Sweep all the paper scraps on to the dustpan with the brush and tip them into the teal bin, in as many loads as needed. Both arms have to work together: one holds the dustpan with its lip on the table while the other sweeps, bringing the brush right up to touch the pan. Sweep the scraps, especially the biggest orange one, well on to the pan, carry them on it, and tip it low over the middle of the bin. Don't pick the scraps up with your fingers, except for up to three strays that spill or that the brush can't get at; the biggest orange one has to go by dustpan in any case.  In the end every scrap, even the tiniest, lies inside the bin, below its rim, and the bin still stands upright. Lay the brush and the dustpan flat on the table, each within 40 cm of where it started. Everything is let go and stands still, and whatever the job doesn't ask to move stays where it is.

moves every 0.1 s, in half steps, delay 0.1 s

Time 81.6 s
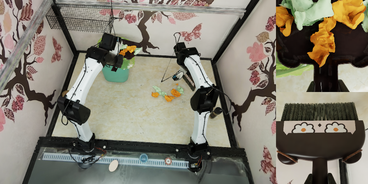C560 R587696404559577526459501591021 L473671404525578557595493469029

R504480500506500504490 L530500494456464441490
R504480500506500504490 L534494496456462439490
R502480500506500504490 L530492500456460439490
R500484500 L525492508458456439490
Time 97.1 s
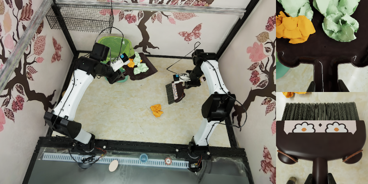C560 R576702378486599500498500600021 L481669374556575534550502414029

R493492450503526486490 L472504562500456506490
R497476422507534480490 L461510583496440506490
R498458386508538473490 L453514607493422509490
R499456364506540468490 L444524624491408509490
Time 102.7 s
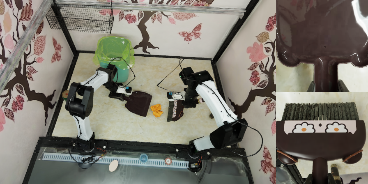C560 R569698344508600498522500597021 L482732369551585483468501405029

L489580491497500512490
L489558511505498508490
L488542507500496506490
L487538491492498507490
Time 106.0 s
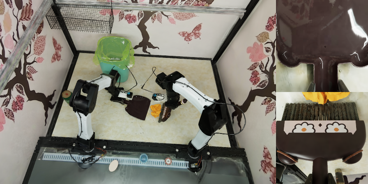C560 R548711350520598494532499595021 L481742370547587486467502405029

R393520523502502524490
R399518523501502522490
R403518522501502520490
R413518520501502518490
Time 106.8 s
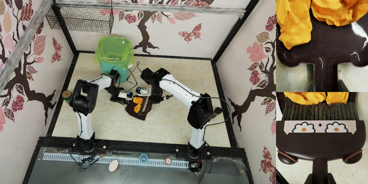C560 R526714358505600499532499595021 L481742370547587486467502405029

R480520495
R484516495
R486514495
R503508490496506502490
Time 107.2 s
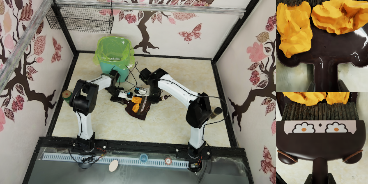C560 R525714358504600499532499595021 L481742370547587486467502405029

R519500483496512504490
R544488469499520508490
R563470456501526512490
R584446444505534518490
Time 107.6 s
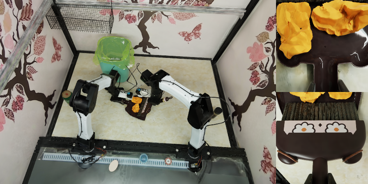C560 R531714354503600497538501592021 L481742370547587485467502405029

R594438436507538520490
R582450440507536520490
R567466449507530518490
R536488470505522514490 L502494498498500496490
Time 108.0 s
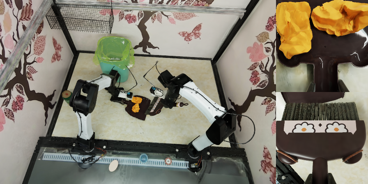C560 R545703346492600506555499584021 L481742370547587485467502405029

R517502485503516512490 L504488494497500492490
R504508496503514512490 L501468492495500484490
R500508498505512512490 L499448492494498476490
R498506500509514513490 L498408496494490466490
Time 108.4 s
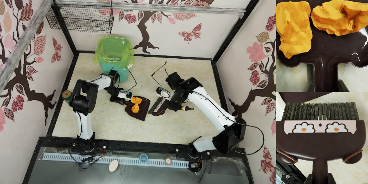C560 R549703343489599508561500579021 L479742368547586482469498405029

R496504502511514513490 L502370502497484458490
R496506504511516515490 L505326508501472462490
R494508506511516515490 L507296512504464468490
R491510509513516517490 L507282512506460474490
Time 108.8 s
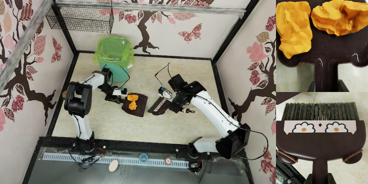C560 R550703342485598514566499575021 L474727368556581485481496402029

R487508511515516519490 L502282506504458476490
R481506517517518521490 L498290502502458476490
R475504522519520521490 L498294500503458478490
R470504538532530528490 L498308500507462478490
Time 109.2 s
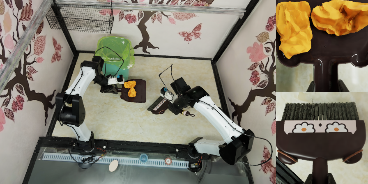C560 R549704342480595523573499568021 L471695372561579502504500400029

R467504552546542535490 L500318500511466479490
R464508559561556548490 L502354504511474481490
R460506567574566559490 L505384510509480483490
R462514565574564559490 L507414512509488485490
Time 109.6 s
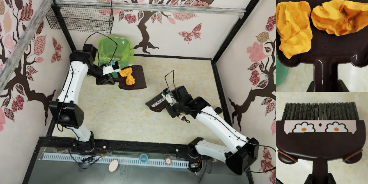C560 R547711342473586544584499554021 L469678373562578511517501401029

R468512564572562557490 L507430516509490485490
R474516558561550544490 L510452505507496489490
R479516549550542535490 L514464493507502491490
R494524524529528518490 L516466493509504491490
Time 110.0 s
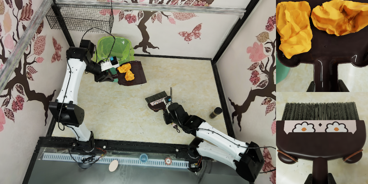C560 R545723344474570566593500536021 L468675373562578511520498402029

R506536502510516503490 L516466499513504491490
R508520499506510502490 L514464505515502491490
R504506506506508504490 L513464509517502491490
R501496512508506503490 L513464509517502491490
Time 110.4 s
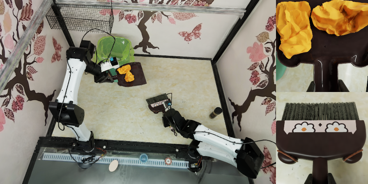C560 R545729342477570568595500532021 L468675372561578510520496402029

R501494512508506503490 L513464509517502491490
R501494512510506503490 L513464507517502491490
R499492512510506503490 L513466507515502491490
R499492512508504503490 L512472503511502491490
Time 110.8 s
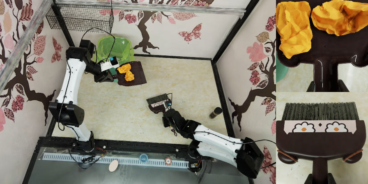C560 R546729342478570568595499531021 L468673373562577513520500402029

R495490510506504506490 L510480501507502491490
R497492508506502504490 L506490500
R498496504
hold
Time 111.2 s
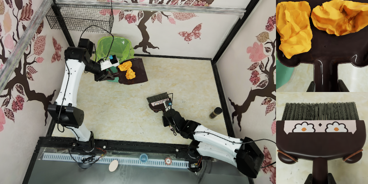C560 R546728344478567571596500529021 L470670373565574515519503402029

L498504500
L498504500
L498504500
L498504500
L498504500
L500504500
L500504500
L500504500
L498504500
L498504500
L500504500
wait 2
L498504500
L499504512500486504490
L500502524502474506490
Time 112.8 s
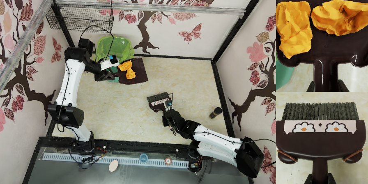C560 R545728344478567571596500530021 L470671373565574515520502402029

L495498552505450508490
L491488575509430509490
L485488601509408507490
L480490622507390508490
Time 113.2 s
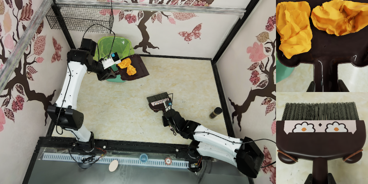C560 R545728344478567571596500530021 L470672380557577529543502410029

L479486630508382505490
L479480632510378503490
L486484621504384500490
L489484607500390498490
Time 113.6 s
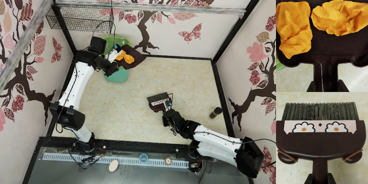C560 R545728343478567571596500530021 L471673396530581551584503446029

L505480580491410479490
L520480555479430461490
L517476539476442447490
L516472537476448439490
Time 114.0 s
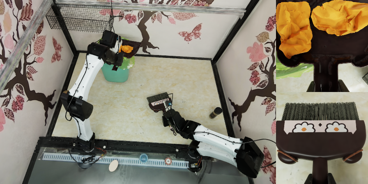C560 R545728343478567571596500530021 L475671405526581553595486473029

L511472537476448435490
L513470543478450435490
L517468549480452435490
L520464555484452435490
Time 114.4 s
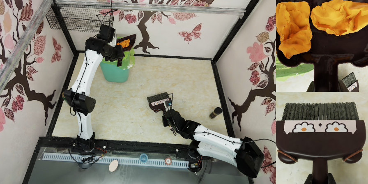C560 R545728343478567571596500530021 L476669410540577550587452503029

L512464557484452435490
L508462562484452435490
L500454564486454435490
L496450564486454435490
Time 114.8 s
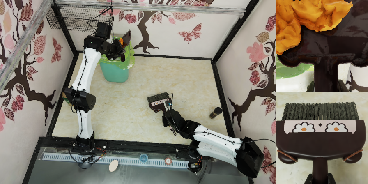C560 R545728343478567571596500530021 L477668414550571550569433528029

L490450559486456439490
L486450555484460441490
L481468547485468453490
L481484543486474465490
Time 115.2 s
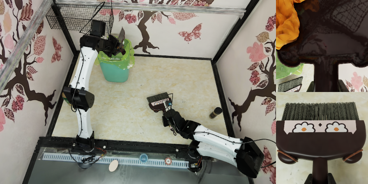C560 R545728343478567571596500530021 L474665419558562552538422550029

L484492535493482478490
L490496529499488488490
L491492523508494497490
L491494519512498505490
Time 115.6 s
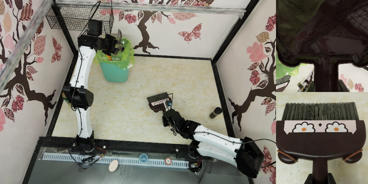C560 R545728343478567571596500530021 L473666421560561552530423556029

L497492508519506519490
L502486500526512530490
L503488488535524550490
L504490476540532565490
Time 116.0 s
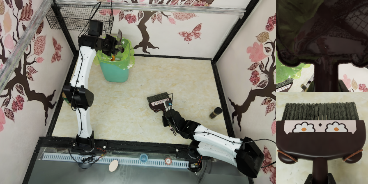C560 R545728343478567571596500530021 L473666420557564552540423550029

L501496456547544581490
L494504438550552593490
L482506417551556599490
L474494404553560601490
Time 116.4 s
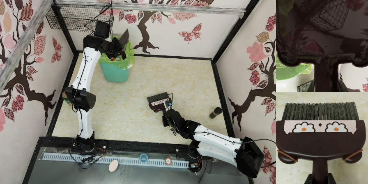C560 R545728343478567571596500530021 L478669411546574549575438522029

L463484398558564594490
L457482403560566588490
L433492402559564568490
L416492407557566548490
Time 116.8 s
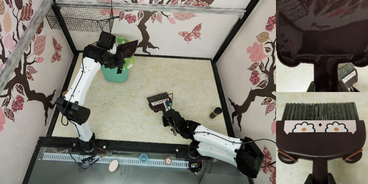C560 R545728343478567571596500530021 L475669390535580549594471481029

L397500401553568537490
L391498401552570529490
L397506391550576527490
L406518380546580527490
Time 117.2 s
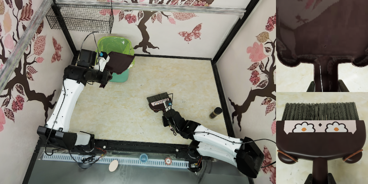C560 R545728343478567571596500530021 L456672370540575553586488451029

L413540392538576528490
L421562403530572526490
L432606442516562523490
L438638474505554522490
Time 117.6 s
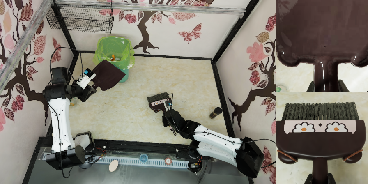C560 R545728343478567571596500530021 L438681355544573553573505432029

L451662491496550524490
L452666501494542528490
L454658505496538526490
L454650505496532526490
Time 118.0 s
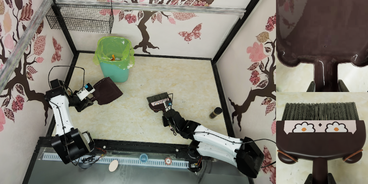C560 R545728343478567571596500530021 L434709351550579535557501418029

L460626503493526522490
L468610498493522518490
L474566508499514514490
L481536515503508510490
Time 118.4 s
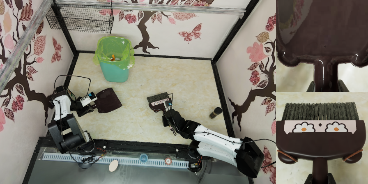C560 R545728343478567571596500530021 L431727351549583527548500412029

L485514515504504506490
L490510507
L494508498
L498506494
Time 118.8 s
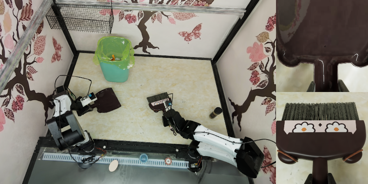C560 R545728343478567571596500530021 L430728354547583530547505412029

L497506492494502500490
L499506492494502500490
L497506492
L498504494
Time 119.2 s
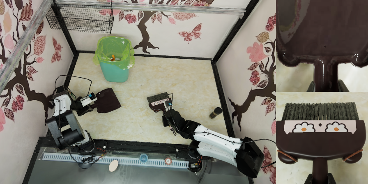C560 R545728343478567571596500530021 L430728354547583529546504411029

L498502496
L498502496
hold
hold
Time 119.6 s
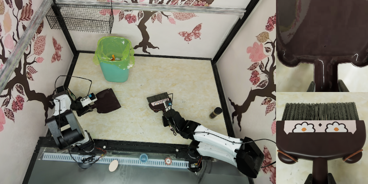C560 R545728343478567571596500530021 L429729353547584528546504411029

hold
hold
hold
hold
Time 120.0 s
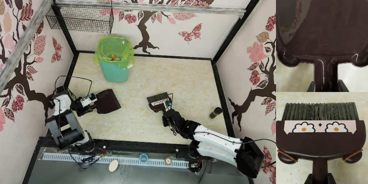C560 R545728343478567571596500530021 L429729353547584527546503411029

R492504507506500506490 L497512508502500502490
R485508513513500511490 L493526513504498504490
R483530515519500515490 L493554513504498504490
R483542517523502516490 L495576508
R489548513521502511490 L500578502500498502490
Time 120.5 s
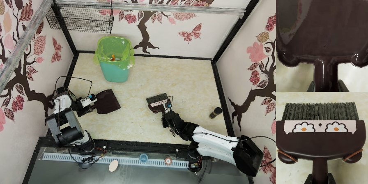C560 R545736343476565572595501531021 L429735353547584527546503411029

R493538513519502509490 L500566502500498502490
R493520516516502507490 L500542504
R497512514512504505490 L500530502502498500490
R499502514508504503490 L502514504
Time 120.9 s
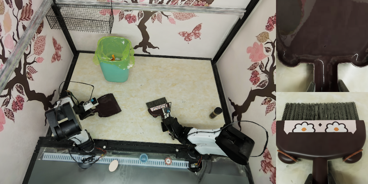C560 R545745342476563574595500532021 L429743352546585526547502412029

R503498510504504502490 L502506504504500500490
R502498506502504502533 L504502504504500500532
R502498506502504502533 L504502502504500500532
R502498506502504500527 L506502502502500500527
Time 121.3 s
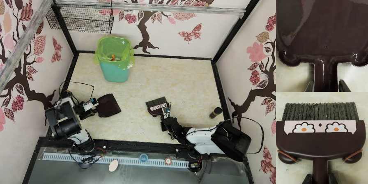C560 R545745343475562575595500531052 L429744353546585526547502412059

R506500506 L506502502
R506502504 L506502502
R504500502 L504502500
L504500500
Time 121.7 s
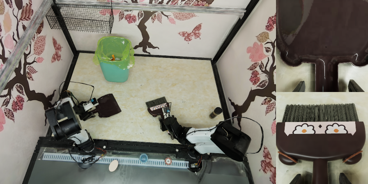C560 R545745343476561575595500531053 L429744353546585527547502412060

R506492498498502494500 L504480498
R510484493493500490500 L504460496498500498500
R509454491493500490500 L504432494
R507432489493500490500 L502412496494500496500
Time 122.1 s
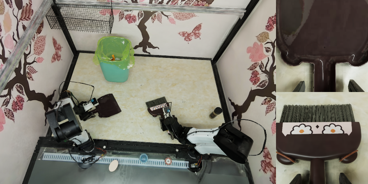C560 R545741343477561576595499530053 L429740352546585527547503412060

R507422491493500492500 L500406496496500498500
R511428491493500492500 L503410490496500498500
R513462489491498493500 L507444487496502496500
R511486491491498493500 L507470489494502496500
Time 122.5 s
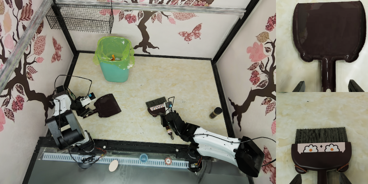C560 R544725344475558578596502529053 L429726354545584530547506412060

R507506489491498493500 L505488492494502496500
R501504492494498494500 L504492498
R498498496 L500492500
R496494498 L498490502
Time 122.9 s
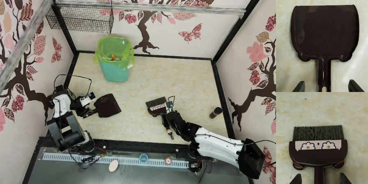C560 R546727344477561576596499529053 L429726353546584528547503412060

R496492498 L498492502
R494492498 L498490504
R496494498 L498492504
R498496498 L498496502
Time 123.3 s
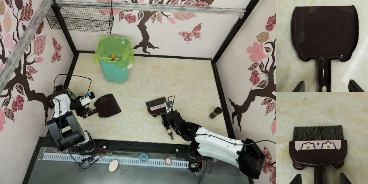C560 R546726344478561576596499529053 L429725353546584528547503412060

hold
hold
hold
R496498500
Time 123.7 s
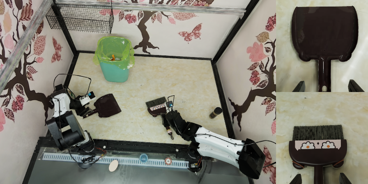C560 R546726343478562576596499529053 L429725353546584527547502412060

hold
hold
hold
hold
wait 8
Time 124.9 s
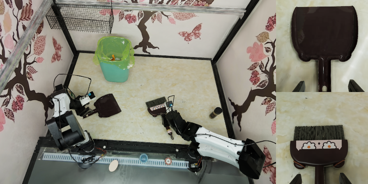C560 R545726343477561575596500529053 L429725353546584527547503412060

hold
hold
hold
hold
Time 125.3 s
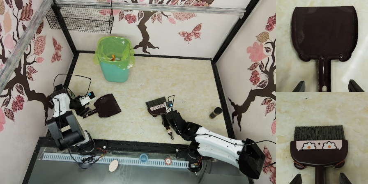C560 R545726343477561575596500529053 L429725353546584527547503412060

done
